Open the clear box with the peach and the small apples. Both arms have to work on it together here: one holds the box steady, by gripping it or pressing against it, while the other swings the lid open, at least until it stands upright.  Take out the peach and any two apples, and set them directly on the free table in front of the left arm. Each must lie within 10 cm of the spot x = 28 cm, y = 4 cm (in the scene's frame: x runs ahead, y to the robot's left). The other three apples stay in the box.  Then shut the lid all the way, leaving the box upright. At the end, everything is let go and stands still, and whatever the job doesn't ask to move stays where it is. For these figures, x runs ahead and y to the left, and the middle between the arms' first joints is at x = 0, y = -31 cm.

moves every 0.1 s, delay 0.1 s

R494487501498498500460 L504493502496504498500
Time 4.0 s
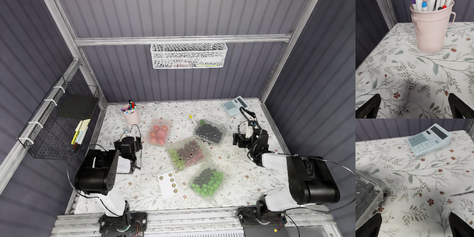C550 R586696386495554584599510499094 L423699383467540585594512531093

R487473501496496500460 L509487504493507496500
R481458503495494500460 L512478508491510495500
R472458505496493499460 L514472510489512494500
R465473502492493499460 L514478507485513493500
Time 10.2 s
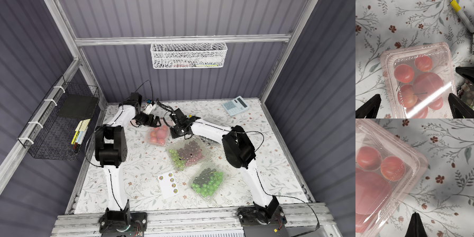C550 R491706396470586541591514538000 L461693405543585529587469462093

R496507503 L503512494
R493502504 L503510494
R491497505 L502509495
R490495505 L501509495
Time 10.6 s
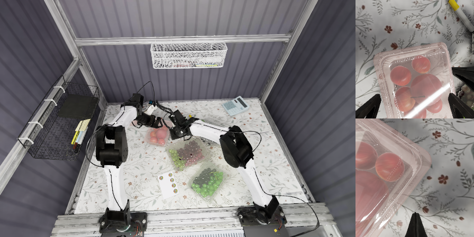C550 R490708396470586541591514538000 L463695405544585528586469460093

R492498503 L500508495
R493501501 L498507495
R496503501 L497507495
R499503500 L497506495
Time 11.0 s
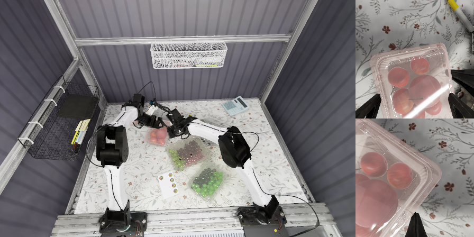C550 R487707397468585542591515539000 L464695405544585528586469460093

R502502500 L497506495
R502501500 L497505496
L498502497
hold
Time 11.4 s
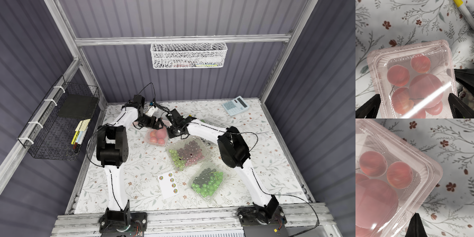C550 R486707397469586541591515539000 L464697404543586527587469462093

hold
L500498499
L500498500
L500498500
L500498500
L500498500
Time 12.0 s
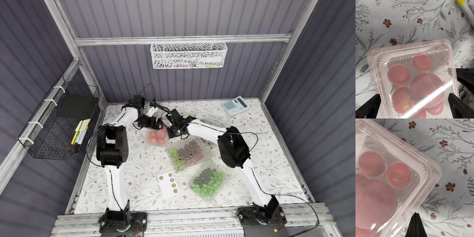C550 R487707397469586541591514538000 L463698404542586527587469463093

L500498500
L500498500
L500498500
L500498500
L500498500
L500498500
hold
L500498500
L500498500
L500498500
L500498500
hold
L501498500
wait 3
L500498501501501499473
L500499501501501499473
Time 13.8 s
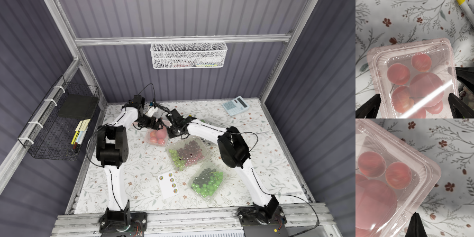C550 R487707397470586542592514538000 L463697403542587527588469463087

L502499501501501499485
R496499501 L505499500
R497499501 L505499500
R497499501 L504499500
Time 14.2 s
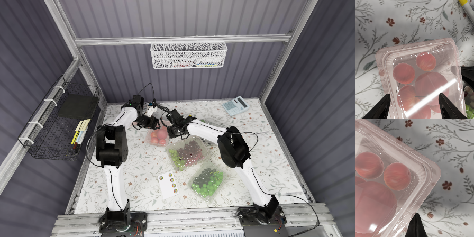C550 R488708397471586542592512537000 L462697404542587527588469464067

R497499500 L504499500
R497499501 L504499500
R497499501 L504499500
R497499501 L504499499
R497499501 L503500499
R497499501 L503500498
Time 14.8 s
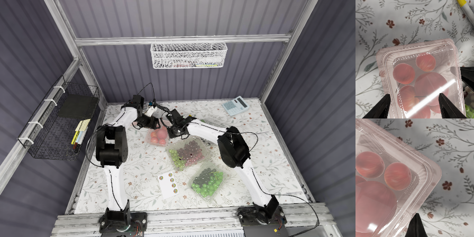C550 R488708397471586542592512537000 L462697404542586528588470463067

R497499500 L503501498
R497499501 L503501498
R497499501 L503501498
R497499500 L503501498
R497499500 L503501498
R498499500 L503501498
R498499500 L503501498
R498499500 L502501498
R498499500 L502501498
R498499500 L502501498
R498499500 L502501498
R498499500 L502501498
R498499500 L502501498
R498499500 L502501498
R498499500 L502501498
R498499500 L502500498499500499515
R498499500 L502499498499500499515
L501495499
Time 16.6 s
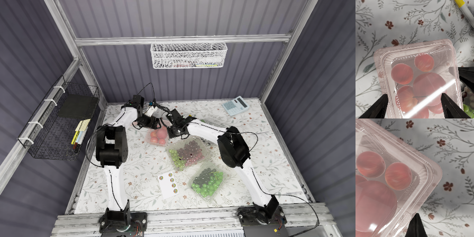C550 R487708397470586542592513538000 L463697404543586528587469462077

L499490500499499500494
L499486501499499500490
L499481502500499500492
R499499499 L500480503500500500493
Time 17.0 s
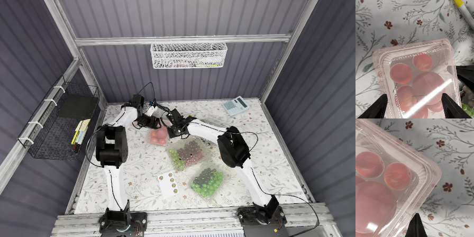C550 R488708398470586542592514537000 L463696404543586528587469462074

R498499498 L500482502500500500495
R498499498 L500483502
R498499498 L500485501
R498499498 L499486501500499500505
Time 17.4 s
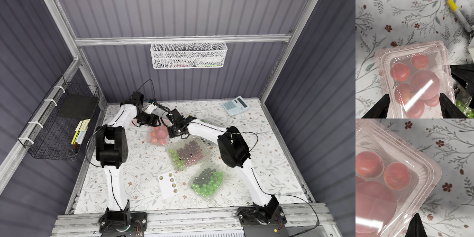C550 R488708398470586542592514537000 L463692404543586527587468462068

R498499498 L499487501500499501505
R499499498 L498490501500499501513
L497491502501499501511
L492491504501499501514
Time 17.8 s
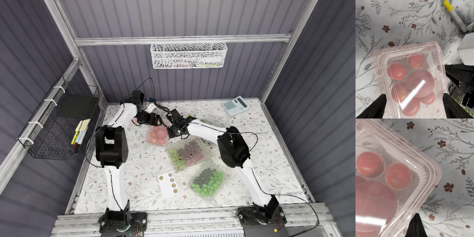C550 R487708398470586542592514538000 L464689403544586526587467462081

L487490506501498501508
R502500500 L476489504500495496492
R504500501 L464489502499491490488
R504500501 L457492497498488485493
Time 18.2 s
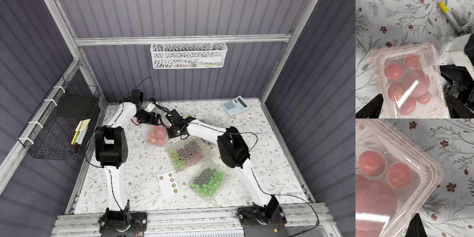C550 R486708397469585542591514539000 L464687403548584525585463462083

R506500501 L454496494497486484500
R510502502499503497500 L458505496497484485500
R512503502499503496500 L465510499498484487500
R512503502499503497500 L472510503500487492500
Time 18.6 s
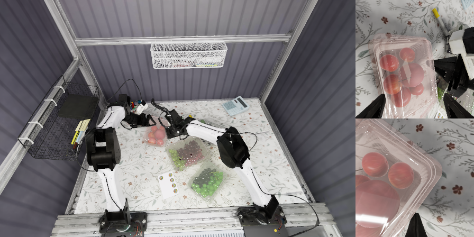C550 R484707397466584542590516540000 L457687398563573525578443473080

R510503501499502497500 L475510506501488494500
R509502500499502497500 L474508509502488496500
R508502501499502497500 L472509508502487497500
R506501501 L471509508502488498500
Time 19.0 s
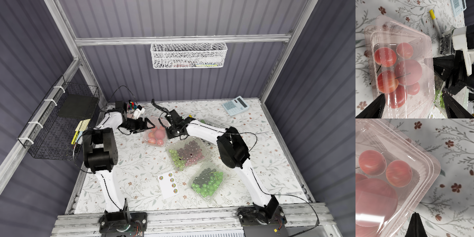C550 R485708396468585541591515540000 L457690395571565527570432479080

R503500501 L472506510502489501500
R500498502 L476504511503491504500
R499498501 L480503511503492506500
R498498501 L483505509502492507500
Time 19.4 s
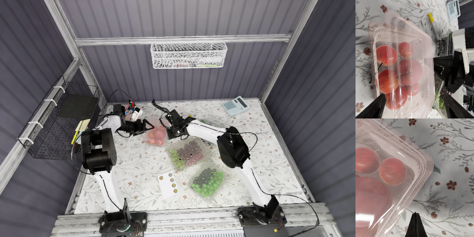C550 R487708396470586541591513538000 L456691394574560530567427482080

R498497501 L484506508501492507500
R498498501 L482506509501493507500
R498498501 L480506509501493508500
R498498501 L478506510502493508500
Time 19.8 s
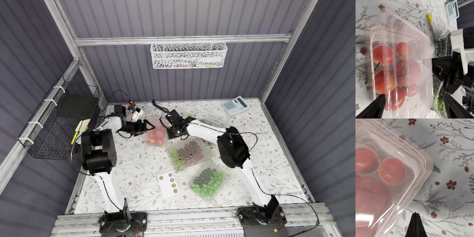C550 R487708396470586541591513538000 L457691394574560530566427483080

R498498501 L477506510501493508500
R498498501 L477506510501493508500
R499498501 L478506510501493508500
L480506509501494508500
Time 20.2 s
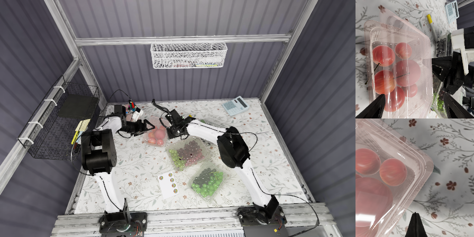C550 R486708396470586541591514538000 L457691394574560531566427483080

L481505508501494507500
L485504506501496506500
L491502504501497504500
L497500502
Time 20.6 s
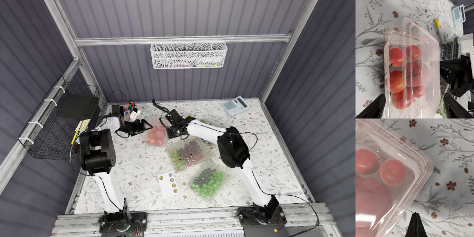C550 R486708397470586541591514538000 L452693396569563535571431486080

hold
hold
hold
hold
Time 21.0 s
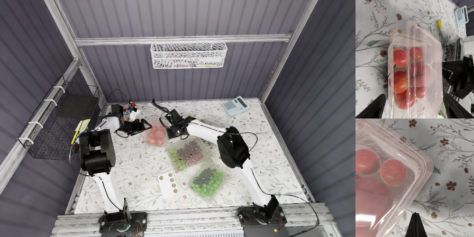C550 R486708397470586541591514538000 L451693396568564536572432486080

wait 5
R494500501500500501507 L505499499
R489500502 L508499498
R490501502 L512499497
R495508499 L517501495
R501517494496500497500 L515502495
R501519493496500496500 L511502497
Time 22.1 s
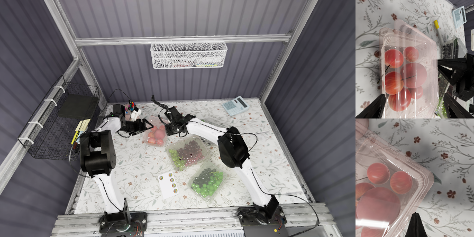C550 R484703399467583545591516538000 L455692395568564536571432485080

R501519493496500496500 L509499498499500501495
R501518494496500496500 L510497497499499501495
R501516494497500497500 L512490496499500501494
R500509495 L512485496
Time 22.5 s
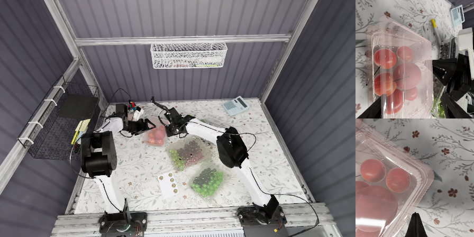C550 R484706399469585543591515538000 L458690395569563536571431485075

R507489494 L509484497
R515475491 L509483498
R520466489 L509483499
R516447488 L508484500
